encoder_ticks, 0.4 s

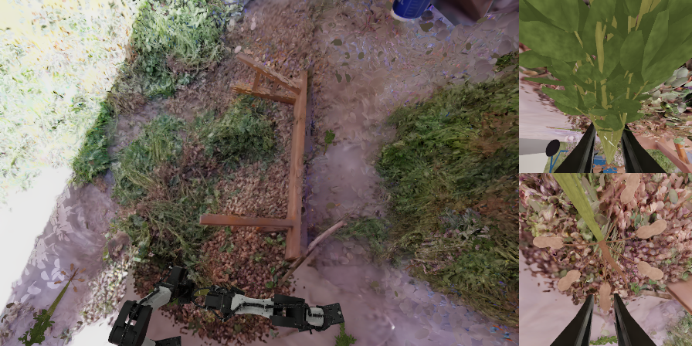R joints 72 119 84 -54 9 19, 143 -1 150, 15 -4 -99, 79 -59 15, 27. L joints -25 104 37 -16 24 -108, 205 185 79, -8 -42 -90, 99 -16 -2, 32. Camera 70 -101 1520, 44 -8 -89, -18 -98 0
2867,3405,3003,1431,2153,2263,27,1758,3236,2466,1870,2325,819,32

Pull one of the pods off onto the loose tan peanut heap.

2860,3420,2974,1480,2152,2239,27,1757,3234,2463,1869,2316,808,0
